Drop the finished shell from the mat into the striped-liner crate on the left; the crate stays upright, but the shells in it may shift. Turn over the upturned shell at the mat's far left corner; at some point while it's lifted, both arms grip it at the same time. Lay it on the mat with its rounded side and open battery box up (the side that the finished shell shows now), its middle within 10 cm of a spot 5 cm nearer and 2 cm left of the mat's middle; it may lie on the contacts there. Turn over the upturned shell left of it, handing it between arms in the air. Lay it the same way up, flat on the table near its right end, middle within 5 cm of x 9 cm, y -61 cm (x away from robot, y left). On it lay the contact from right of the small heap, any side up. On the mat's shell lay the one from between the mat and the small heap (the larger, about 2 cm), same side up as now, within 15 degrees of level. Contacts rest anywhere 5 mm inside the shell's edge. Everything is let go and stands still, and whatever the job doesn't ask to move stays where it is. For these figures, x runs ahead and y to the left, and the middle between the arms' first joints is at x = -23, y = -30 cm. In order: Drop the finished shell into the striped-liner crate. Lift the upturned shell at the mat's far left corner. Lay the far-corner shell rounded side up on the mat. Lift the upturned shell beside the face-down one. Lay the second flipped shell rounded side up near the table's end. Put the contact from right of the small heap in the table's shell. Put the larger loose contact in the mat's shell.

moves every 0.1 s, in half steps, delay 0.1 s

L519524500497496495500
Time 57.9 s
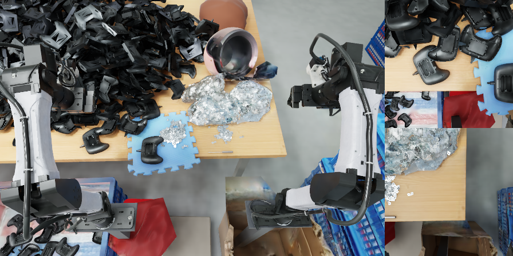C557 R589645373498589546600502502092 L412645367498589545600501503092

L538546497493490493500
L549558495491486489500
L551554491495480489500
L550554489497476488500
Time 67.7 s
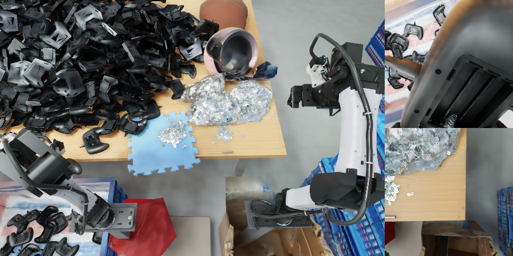C557 R589645373498589546600502502092 L370712331505600502595496470069

L444508462499510506490
L435508459500510507490
L428514451500508507490
L443510460500508507490
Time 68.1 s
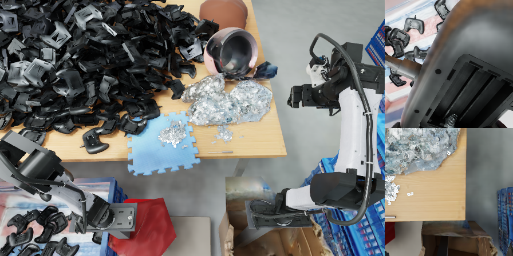C557 R589645373498589546600502502092 L363715324505600501594495467069

L449506466500510507490
L454502470500508507490
L453502471498506508490
L459502474497504507490
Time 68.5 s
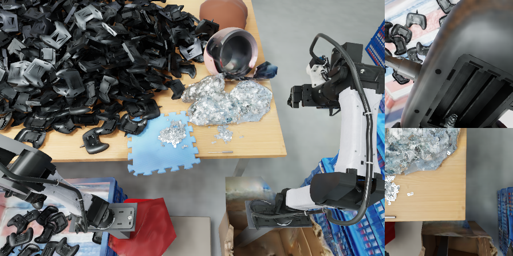C557 R589645373498589546600502502092 L357718318505600500593496464069

L463500479499504506490
L466500481500502507490
L469498485500502507490
L471498485500500507490
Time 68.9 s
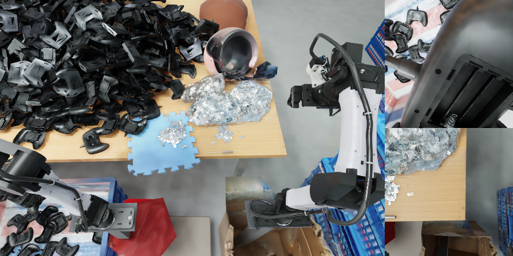C557 R589645373498589546600502502092 L353719315504600499592496461069

L471498485
L470498484
L474496486
L477494491499500506516
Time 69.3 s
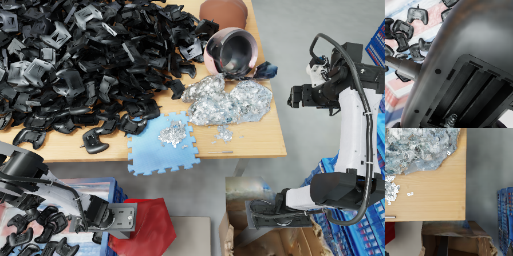C557 R589645373498589546600502502092 L351720313504600499592496461069

L482492495499500506516
L482492495499498506514
L483492496
L483492496
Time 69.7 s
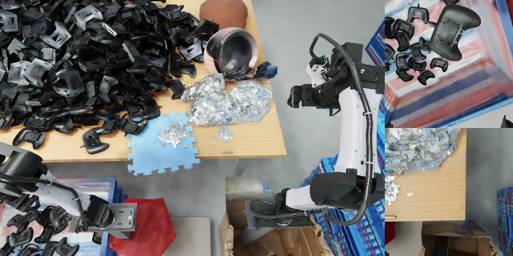C557 R589645373498589546600502502092 L350720313504600499592496460084

L488494496
L495498496
L496500498
hold
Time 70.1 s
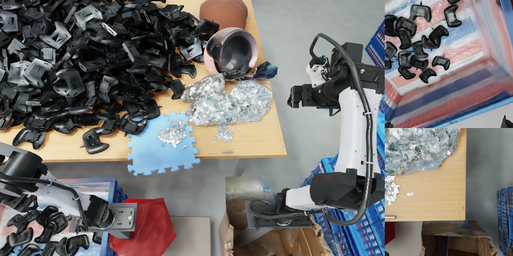C557 R589645373498589546600502502092 L349720313502600499592497461084

hold
hold
hold
hold
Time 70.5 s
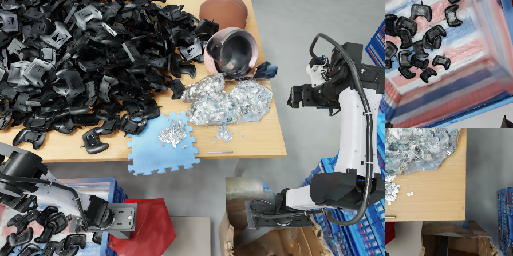C557 R589645373498589546600502502092 L349720312502600499592498461084

L520488520503510498500
L541478538506520498500
L558468556508528497500
L556470550508524497500
L560470552509526496500
L570472552509528496500
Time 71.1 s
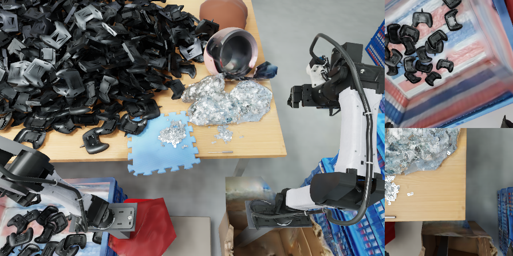C557 R589645373498589546600502502092 L353716318501600500588499453084

L583466565511534495500
L564472551509528496500
L563474550511528495500
L571476551510530493500
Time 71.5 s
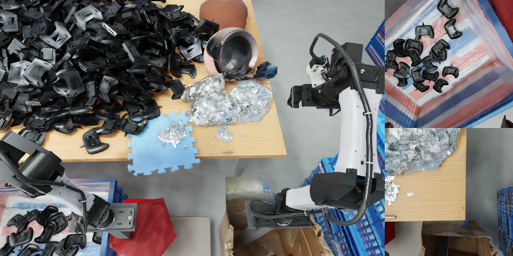C557 R589645373498589546600502502092 L360711326502600502581500442084

L582470561512534492500
L565476546510526493500
L567480545510526493500
L575480549509528492500
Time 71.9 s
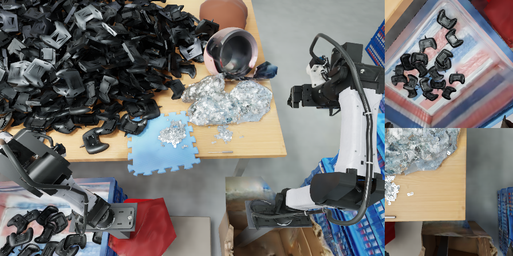C557 R589645373498589546600502502092 L368707333504600505573501432084

L587474560510534493500
L568480542510524493500
L565482541510524493500
L572484544509526492500
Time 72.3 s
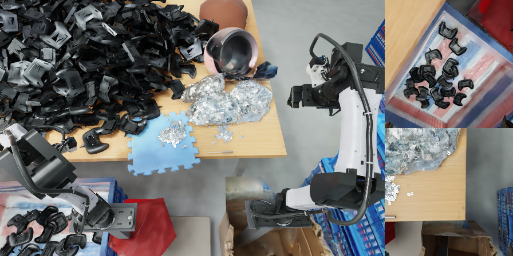C557 R589645373498589546600502502092 L376704341506600507562502422084

L585480557509532492500
L587478560512532492500
L585478564512530492500
L580478565512530492500
